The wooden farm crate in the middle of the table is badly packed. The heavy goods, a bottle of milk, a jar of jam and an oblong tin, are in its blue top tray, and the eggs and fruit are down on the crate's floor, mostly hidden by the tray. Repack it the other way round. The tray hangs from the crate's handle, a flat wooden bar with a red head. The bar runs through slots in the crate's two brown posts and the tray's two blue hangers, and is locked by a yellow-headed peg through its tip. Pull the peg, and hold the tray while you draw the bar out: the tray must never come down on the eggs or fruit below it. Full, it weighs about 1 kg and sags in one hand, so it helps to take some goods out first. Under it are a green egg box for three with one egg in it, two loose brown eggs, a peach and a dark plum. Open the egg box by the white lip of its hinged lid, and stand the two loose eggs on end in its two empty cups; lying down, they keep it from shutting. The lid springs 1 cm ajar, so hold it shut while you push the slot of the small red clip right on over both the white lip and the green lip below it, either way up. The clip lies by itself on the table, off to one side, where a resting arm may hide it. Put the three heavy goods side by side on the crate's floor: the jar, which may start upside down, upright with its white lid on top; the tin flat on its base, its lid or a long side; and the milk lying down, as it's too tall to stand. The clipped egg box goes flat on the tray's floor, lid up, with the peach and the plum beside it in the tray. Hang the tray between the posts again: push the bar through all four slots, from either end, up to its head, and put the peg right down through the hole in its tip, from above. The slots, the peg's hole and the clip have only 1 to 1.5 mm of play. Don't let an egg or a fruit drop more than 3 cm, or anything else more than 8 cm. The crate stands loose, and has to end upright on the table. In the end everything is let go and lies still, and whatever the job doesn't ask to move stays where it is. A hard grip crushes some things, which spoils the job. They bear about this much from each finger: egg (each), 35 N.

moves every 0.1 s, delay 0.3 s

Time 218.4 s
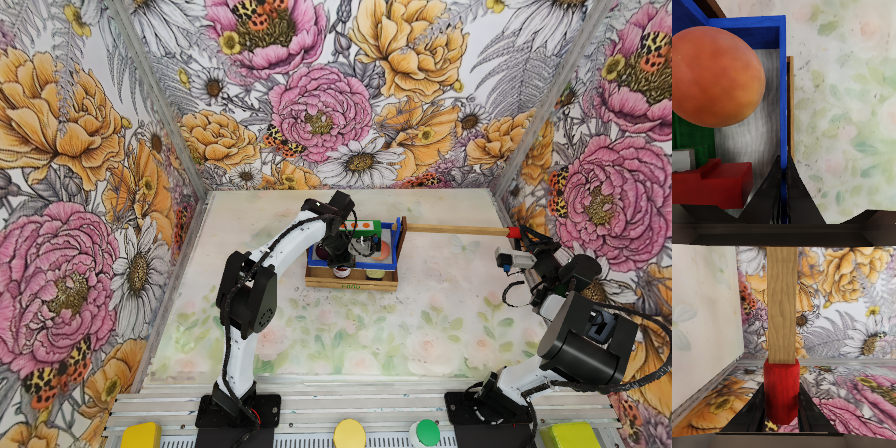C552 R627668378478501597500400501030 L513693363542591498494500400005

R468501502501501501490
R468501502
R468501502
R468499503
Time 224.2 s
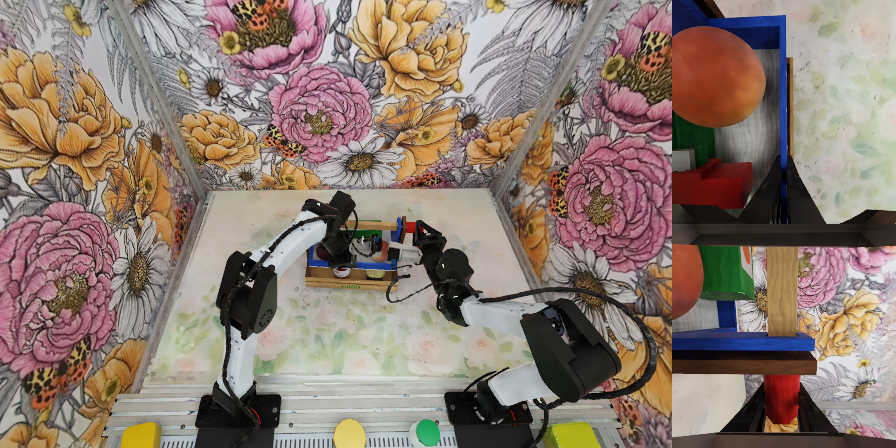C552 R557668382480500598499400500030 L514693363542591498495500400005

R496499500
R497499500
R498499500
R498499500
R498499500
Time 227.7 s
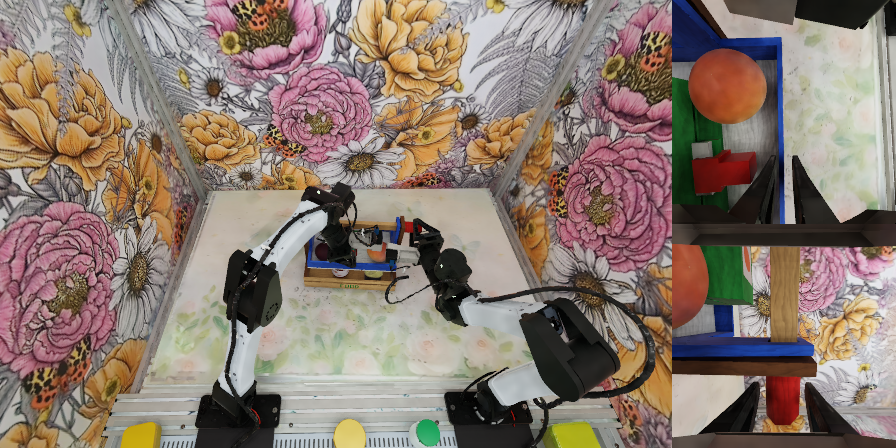C552 R556669381477501597498400500049 L513686360542590488495490401016

R526505469485493509500 L471475474496483506500
R522517472481491509500 L462489483494479509500
R517524473478490508500 L456499488493476511500
R509530477478489507500 L448505493494474511500
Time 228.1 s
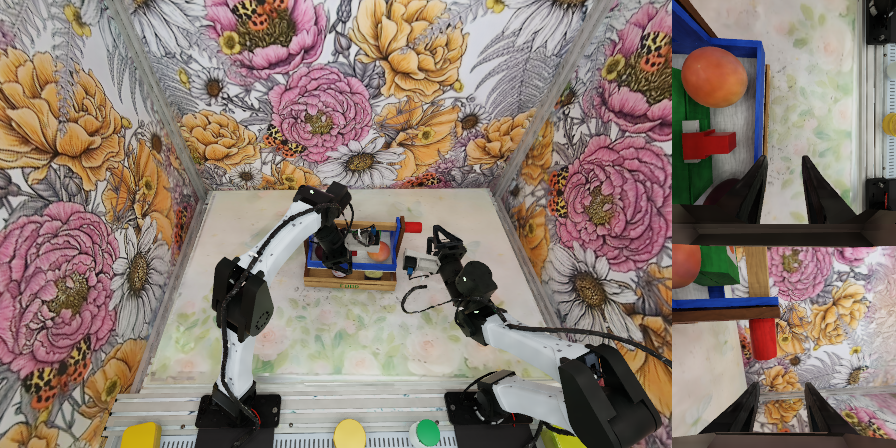C552 R567662371480497598506400499049 L509679352541590487502485401036

R505530480479489506500 L445506493495474512500
R500526485483490504500 L444506494495474511500
R497520489487492503500 L445507495496474511500
R494514493491493502500 L443510495495474511500
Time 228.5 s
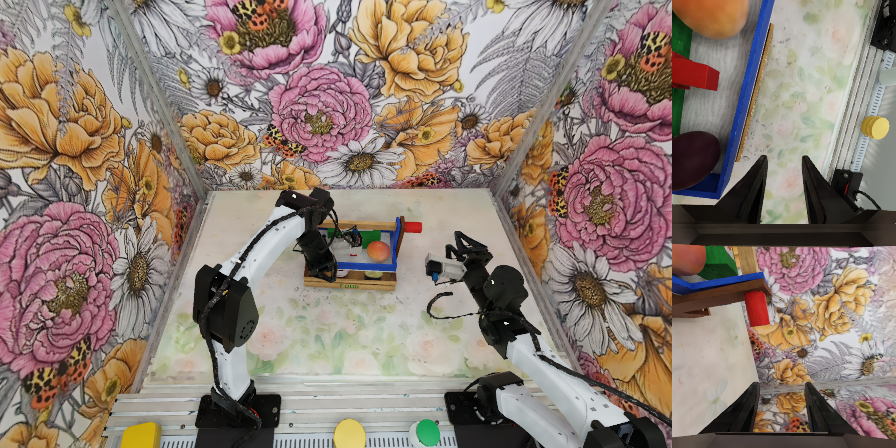C552 R576660364477504597515401508049 L498680348535592485524476406036

R494508495494495501500 L443512495495474512500
R495504497496496501500 L445513498496474512500
R496501498498497500500 L446514499496475512500
R496500498499497500500 L449514503495476512500
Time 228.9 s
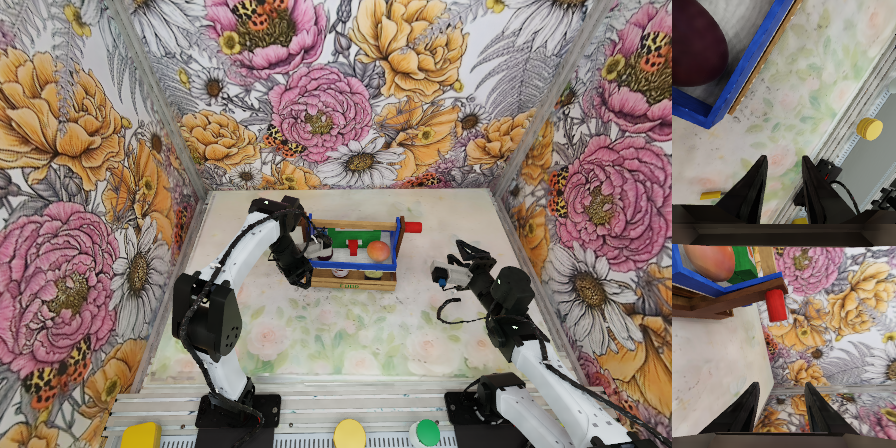C552 R577666361472515595519404521049 L478686344529594484555469422036

R496499499499497500500 L450515507495476513500
R497499499 L452515510494476514500
R498498499 L452520509491476514500
R499496500 L452522509489476514500
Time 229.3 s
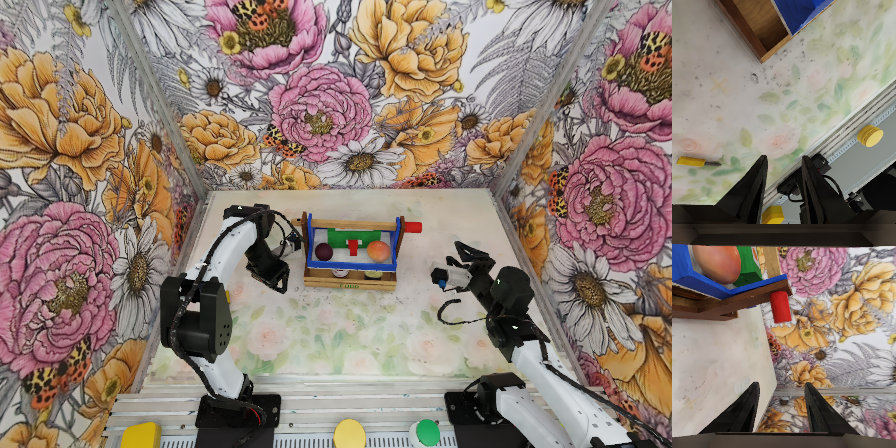C552 R577667360470517594519405523049 L461691344525595482578469445036

R500495501 L452519511489476514500
R500495501 L453515513490476514500
R501497501 L453512513491477515500
L453511509490476515500
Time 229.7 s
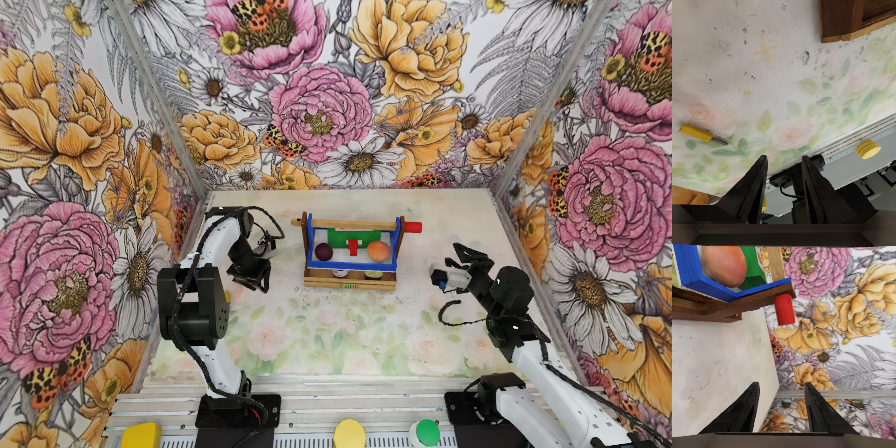C552 R576668360468518593519405525049 L447698346521595477592473472036

L453510506488476515500
L456509505488477514500
L459508503488479513500
L466505500489483511500
